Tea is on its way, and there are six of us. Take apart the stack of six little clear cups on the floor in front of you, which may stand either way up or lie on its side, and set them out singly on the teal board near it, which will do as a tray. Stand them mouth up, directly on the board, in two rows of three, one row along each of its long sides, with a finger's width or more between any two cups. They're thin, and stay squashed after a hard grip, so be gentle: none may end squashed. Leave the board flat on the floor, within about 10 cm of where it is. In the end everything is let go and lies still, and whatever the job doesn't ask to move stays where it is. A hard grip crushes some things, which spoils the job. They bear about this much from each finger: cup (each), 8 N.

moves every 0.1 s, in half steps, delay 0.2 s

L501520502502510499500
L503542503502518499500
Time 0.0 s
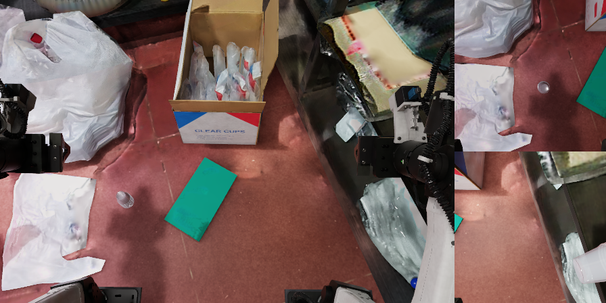C567 R574651318505586550600495499094 L409652319500589546600502497094

L508564506505532496500
L508564512514540496500
L509544516518538497500
L512542522522544496500
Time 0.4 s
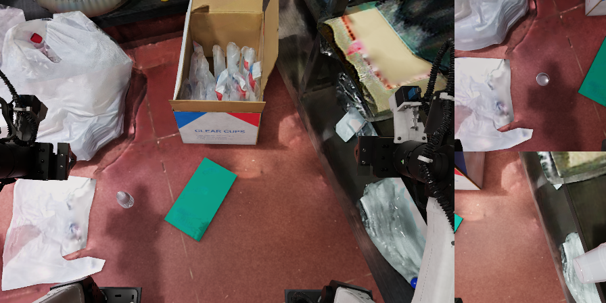C567 R574651318505586550600495499094 L409665318505592540599500489094

L515546525524548496500
L514542521522542496500
L515546523522546496495
L515548525524548496495
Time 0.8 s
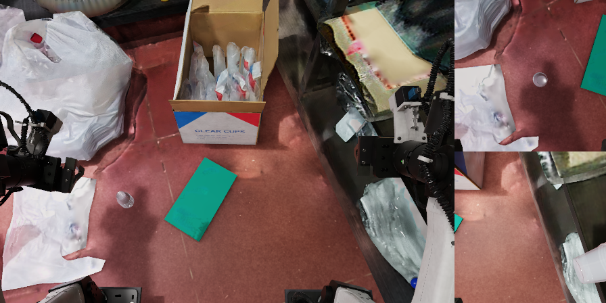C567 R574651318505586550600495499094 L410677318514591540596497472094

L512544522519544495500
L514552521517544495500
L513560525519548493500
L513558519514542492500
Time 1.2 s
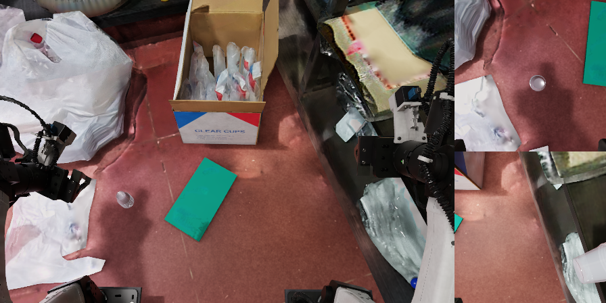C567 R574651318505586550600495499094 L410686319522589541589498455090

L513562519514544492500
L514562521519546493500
L513556517516542491500
L512564515514544492495
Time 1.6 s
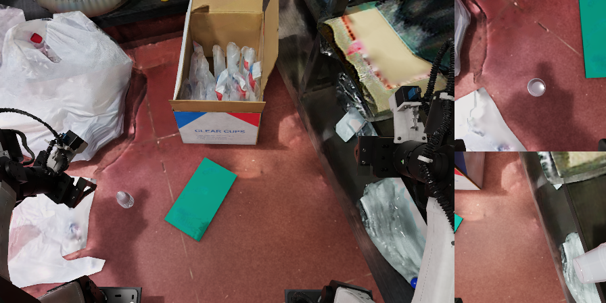C567 R574651318505586550600495499094 L411698321532587537579497439090

L513564517516546491495
L514558513516540491500
L515564508514542490500
L515566508516544489500
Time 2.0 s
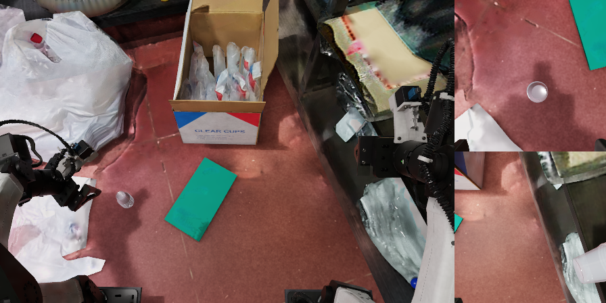C567 R574651318505586550600495499094 L411710322540586531566497425085

L513560509513540488500
L514558505511538489500
L513546503511534489500
L513540503511530489500
